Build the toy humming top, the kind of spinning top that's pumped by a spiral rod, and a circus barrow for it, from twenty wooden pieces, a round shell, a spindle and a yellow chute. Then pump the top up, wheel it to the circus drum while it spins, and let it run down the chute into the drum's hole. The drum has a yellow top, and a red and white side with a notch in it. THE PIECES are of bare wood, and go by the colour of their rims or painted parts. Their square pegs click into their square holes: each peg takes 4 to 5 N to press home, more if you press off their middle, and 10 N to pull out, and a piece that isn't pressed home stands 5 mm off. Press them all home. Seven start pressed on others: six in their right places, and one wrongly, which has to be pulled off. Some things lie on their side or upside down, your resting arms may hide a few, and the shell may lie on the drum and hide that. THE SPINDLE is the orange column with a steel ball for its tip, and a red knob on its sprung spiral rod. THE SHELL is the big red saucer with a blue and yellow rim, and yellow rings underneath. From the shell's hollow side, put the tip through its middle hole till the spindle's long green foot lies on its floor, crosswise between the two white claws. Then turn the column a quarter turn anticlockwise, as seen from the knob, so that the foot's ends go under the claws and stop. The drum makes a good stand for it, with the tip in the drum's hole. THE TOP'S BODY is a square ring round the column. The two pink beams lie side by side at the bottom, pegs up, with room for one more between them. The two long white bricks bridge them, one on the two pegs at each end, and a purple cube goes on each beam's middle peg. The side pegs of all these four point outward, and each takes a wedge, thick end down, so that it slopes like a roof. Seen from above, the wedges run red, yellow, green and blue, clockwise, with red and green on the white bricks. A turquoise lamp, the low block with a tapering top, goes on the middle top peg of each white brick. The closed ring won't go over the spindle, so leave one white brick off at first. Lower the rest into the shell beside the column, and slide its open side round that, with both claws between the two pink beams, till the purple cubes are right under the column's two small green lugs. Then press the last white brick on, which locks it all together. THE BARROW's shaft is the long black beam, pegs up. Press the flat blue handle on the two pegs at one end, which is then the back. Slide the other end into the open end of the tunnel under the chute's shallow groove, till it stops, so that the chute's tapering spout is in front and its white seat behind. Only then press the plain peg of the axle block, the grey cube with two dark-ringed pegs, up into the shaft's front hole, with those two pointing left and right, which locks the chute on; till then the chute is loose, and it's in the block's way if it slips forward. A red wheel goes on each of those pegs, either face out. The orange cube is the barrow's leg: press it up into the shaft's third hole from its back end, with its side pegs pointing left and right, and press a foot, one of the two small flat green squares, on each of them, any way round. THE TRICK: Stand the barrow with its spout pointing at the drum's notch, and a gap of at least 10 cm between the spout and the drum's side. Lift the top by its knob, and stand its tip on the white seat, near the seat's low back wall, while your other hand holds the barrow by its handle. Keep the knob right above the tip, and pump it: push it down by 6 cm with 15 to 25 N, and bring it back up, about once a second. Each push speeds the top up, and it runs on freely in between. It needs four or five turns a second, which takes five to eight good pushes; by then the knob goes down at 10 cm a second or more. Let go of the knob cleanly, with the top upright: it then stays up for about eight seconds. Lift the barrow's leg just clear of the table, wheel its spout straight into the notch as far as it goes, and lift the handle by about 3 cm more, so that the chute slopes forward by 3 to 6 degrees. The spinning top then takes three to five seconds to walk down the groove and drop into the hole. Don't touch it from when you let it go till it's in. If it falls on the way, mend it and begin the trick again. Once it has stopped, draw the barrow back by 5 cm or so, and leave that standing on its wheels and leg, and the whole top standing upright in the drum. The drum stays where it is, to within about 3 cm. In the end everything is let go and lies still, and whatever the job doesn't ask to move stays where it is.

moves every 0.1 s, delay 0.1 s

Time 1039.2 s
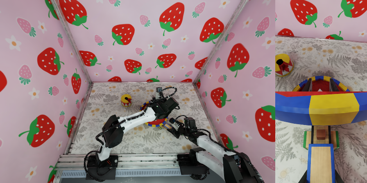C551 R561718333441567545561500580031 L532662370489537592599501511025

hold
L497516497494495501490
L494531494488490503490
L495545496496490505490
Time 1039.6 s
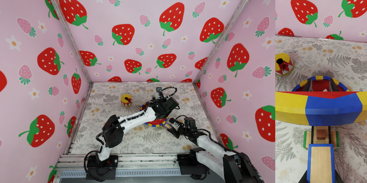C551 R561718333441567545561500580031 L532662370487539591599499515025

L495558496506493509490
L492564497511497511490
L498573499510502512490
L504547498496508509490
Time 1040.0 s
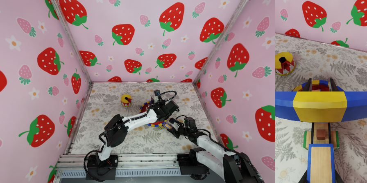C551 R561718333441567545561500580031 L528667371477522595596491525025

L507520496483513507490
L505496493480514508490
L501467491485512505490
L497484493485502504490
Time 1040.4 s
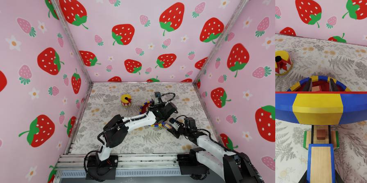C551 R561718333441567545561500580031 L532668370487532594599497515025

L495510494482494505490
L495538497492492508490
L494562498502494512490
L490572498508497514490
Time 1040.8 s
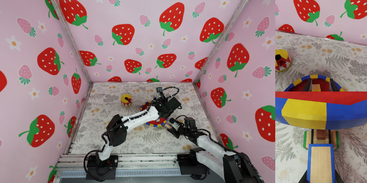C551 R561718333441567545561500580031 L532664371482533593598493521025

L495581499507502515490
L503575499500505516490
L508570498493507517490
L508542496483511514490
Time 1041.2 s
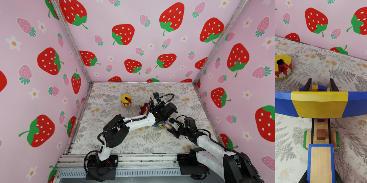C551 R561718333441567545561500580031 L529669371477518596596489525025

L505513494477513509490
L500485492479513507490
L496457491486510503490
L493479492485501503490
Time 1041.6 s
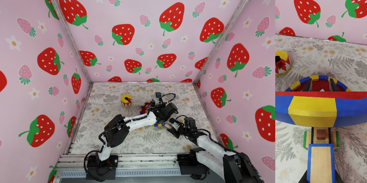C551 R561718333441567545561500580031 L532668370487532594599498514025

L493509494482493504490
L495541497491492508490
L493569498501494513490
L490577497507498515490
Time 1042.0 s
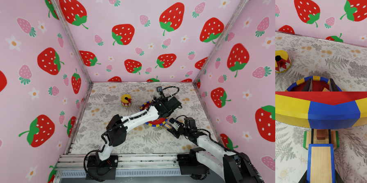C551 R562718333441567545560500580031 L532662371482532593597492522025

L496571497502501515490
L504580499498505517490
L508575498493507518490
L506545495486511513490
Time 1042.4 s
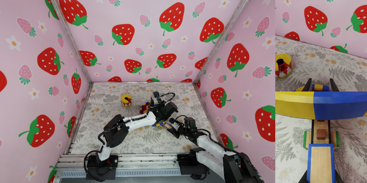C551 R562718333441567545560500580031 L528668371477518595596489526025

L506515493478514509490
L502488492479514508490
L498458491486511504490
L494478492485501503490
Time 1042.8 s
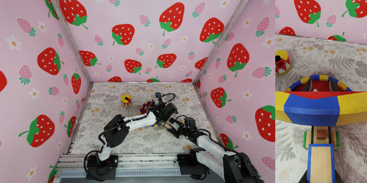C551 R561718333441567545561500580031 L532669370487532594599498514025

L493506494483493504490
L494539497492492508490
L493568498501494513490
L491577497507497515490
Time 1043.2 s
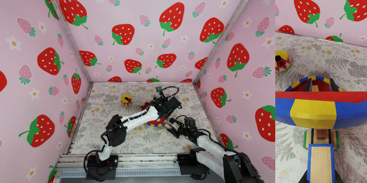C551 R561718333441567545561500580031 L532662371484535592598493520025

L496571497502501515490
L504579499499505517490
L508573498493507517490
L507544496486511513490
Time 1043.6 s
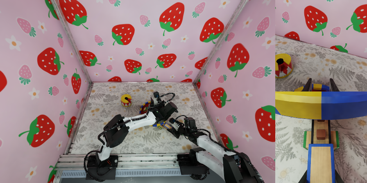C551 R562718333441567545561500580031 L528669371477518595596489526025

L506513493478514509490
L501485491480513507490
L498455490486511503490
L494475491486501502490
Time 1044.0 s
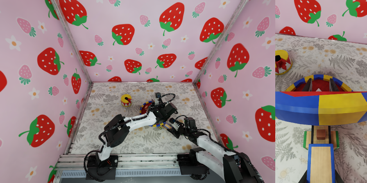C551 R562718333441567545561500580031 L532669370487532594599498515025

L494507493482493504490
L495540497492492508490
L494568498501494514490
L490577497507498516490
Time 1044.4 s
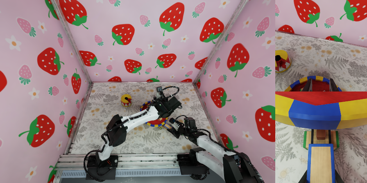C551 R561718333441567545560500580031 L532662371482532593597492521025

L495570497502501515490
L504578499499505517490
L508573498494507517490
L507542496486510512490
